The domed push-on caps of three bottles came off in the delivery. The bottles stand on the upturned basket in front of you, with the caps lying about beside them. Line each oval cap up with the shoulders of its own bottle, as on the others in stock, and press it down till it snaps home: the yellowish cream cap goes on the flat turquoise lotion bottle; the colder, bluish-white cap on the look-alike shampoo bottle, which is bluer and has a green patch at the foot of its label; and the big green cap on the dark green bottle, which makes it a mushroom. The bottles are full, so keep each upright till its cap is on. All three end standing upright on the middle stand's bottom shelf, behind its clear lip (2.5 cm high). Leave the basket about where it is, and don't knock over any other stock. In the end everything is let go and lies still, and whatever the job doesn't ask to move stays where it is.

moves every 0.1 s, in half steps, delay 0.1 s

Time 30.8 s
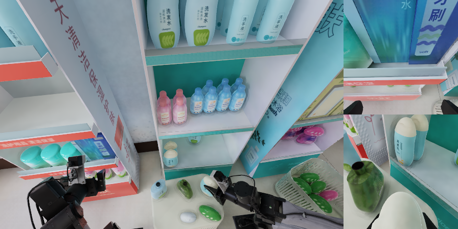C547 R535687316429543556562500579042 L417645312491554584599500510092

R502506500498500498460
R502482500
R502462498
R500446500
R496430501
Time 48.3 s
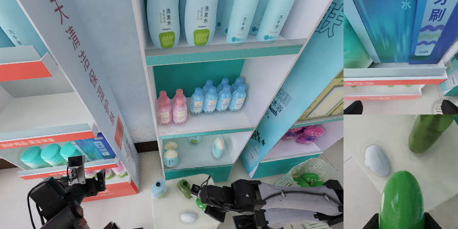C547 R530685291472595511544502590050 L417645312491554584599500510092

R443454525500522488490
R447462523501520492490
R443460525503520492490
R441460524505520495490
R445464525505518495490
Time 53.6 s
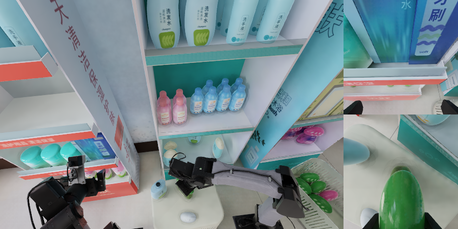C547 R509686313483597519573499568050 L417645312491554584599500510092

R519564475479496482490
R509526485489496492490
R503508492494496497490
R501500496500496500490
R499500496
R499502496
R501502496
R501502496
R501502496
R501502496
R501502496
R501502496
R501502496
R501502496
R501502496
R501502496
R501502496
R501502496500496500527
R499502496500496500527
R498502498505496505523
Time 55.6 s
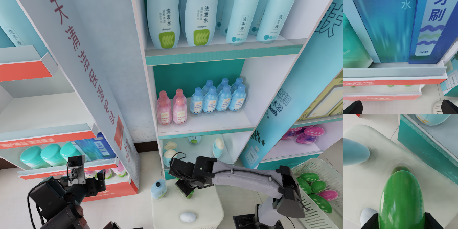C547 R509686313483597519573499568075 L417645312491554584599500510092

R498500500508496510500
R497496504519498520500
R493480505531496532500
R484464507539496543500
R476456512544498550500
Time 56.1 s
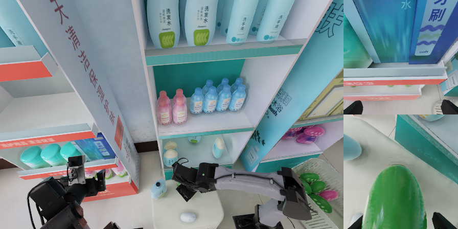C547 R512692312480595525572497569075 L417645312491554584599500510092

R470458519546500553500
R468460521548500553500
R466456522548500553500
R464448522549500555500
R464442522549500557500
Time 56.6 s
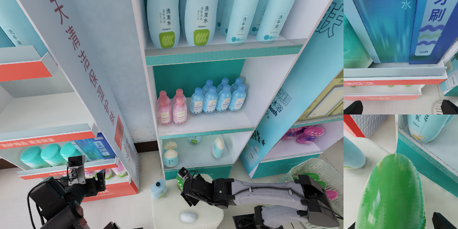C547 R512694313460580545571496570075 L417645312491554584599500510092

R464438520549500559500
R464434520547502559500
R464430518547502559500
R467426517539502554500
R471424515532502548500
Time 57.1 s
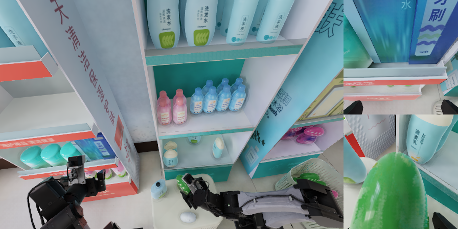C547 R511695314443554562571494570075 L417645312491554584599500510092

R472426511524502539500
R476436508515500529500
R483448503510500522500
R487462502507500516500
R492468501506500513500
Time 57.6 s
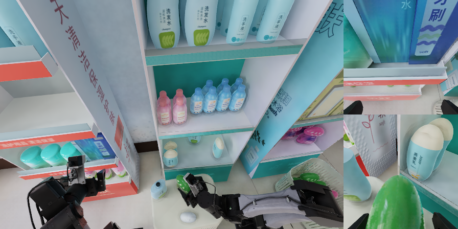C547 R508689316438541567572497569075 L417645312491554584599500510092

R494474499505500509500
R496480499503500507500
R500486500
R500490500
R500496498
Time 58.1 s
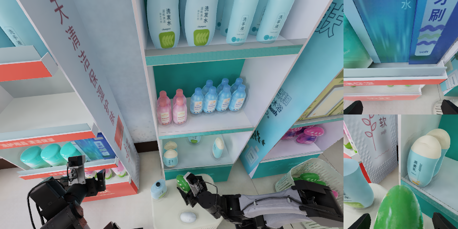C547 R507686316436537568572499569075 L417645312491554584599500510092

hold
R500502500498498500460
R500502500498500500460
R500502500498500500460
R500504500498500498460
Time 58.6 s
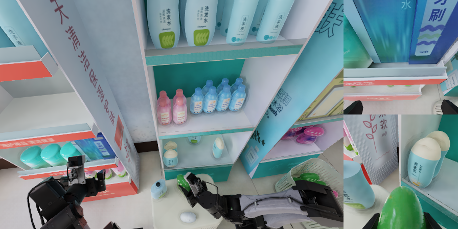C547 R507686316436536567572499569050 L417645312491554584599500510092

R500504500498500498460
R500504500498500498460
R500482500
R500460500
R500444500
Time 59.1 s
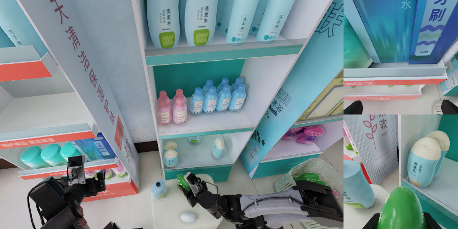C547 R508686316436537567572498569050 L417645312491554584599500510092

R494428501
R487432502500500510490
R482436501502500514490
R481446503501500516490
R481448503501500516490
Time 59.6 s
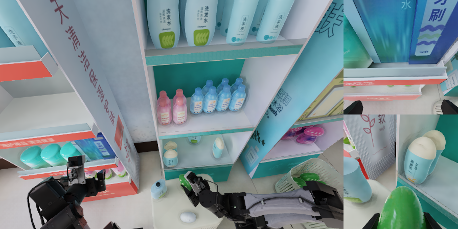C547 R510684315439543567572493569050 L417645312491554584599500510092

R477444504502500521490
R475442502502500521490
R477444502502500521490
R483454503501500518490
R489470502502500513490
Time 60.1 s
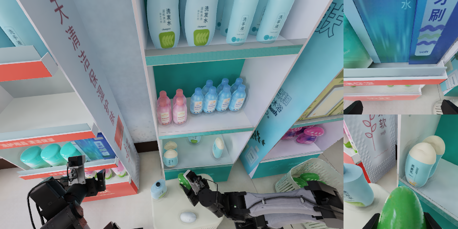C547 R508679316437540567572496569050 L417645312491554584599500510092

R494486501501500508490
R494494499
R496498499
hold
hold
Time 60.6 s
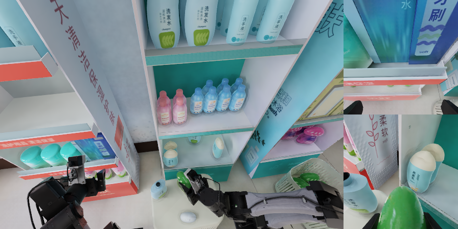C547 R507677316436537567572499569050 L417645312491554584599500510092

hold
R500504500
R500504500
R500504500
R500504500
R500504500
R500504500
R504506511500504498490
R509506520500510498490
R519508540498522498490
R528510562498534498490
R540512584500546498490
